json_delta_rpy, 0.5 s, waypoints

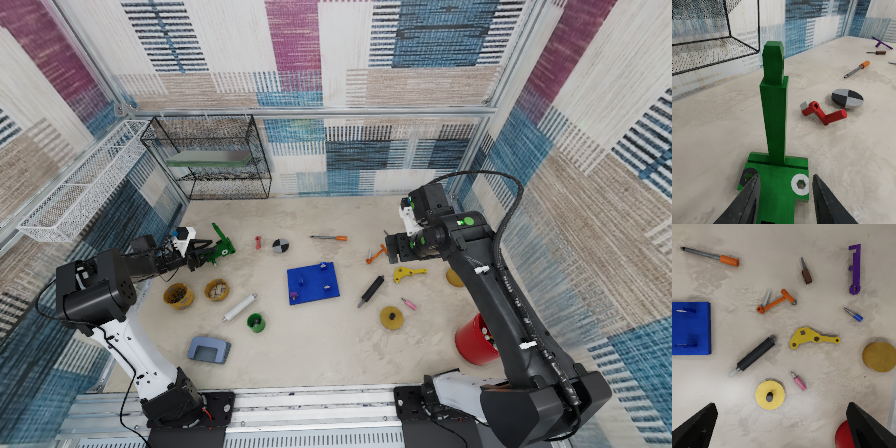R 304 -247 246, 44 6 -90, 13 -99 0, 91. L 454 364 65, 61 -74 -26, -76 -64 3, 38. Camera -45 -60 794, 62 -1 -78, -3 -100 -1

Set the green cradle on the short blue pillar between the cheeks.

{"right": {"position": {"x": -0.2, "y": -0.2, "z": -0.2}, "rotation": {"roll": 0.0, "pitch": 0.1, "yaw": 0.1}}, "left": {"position": {"x": 3.6, "y": 8.2, "z": -4.9}, "rotation": {"roll": -1.4, "pitch": -3.2, "yaw": -1.4}}}
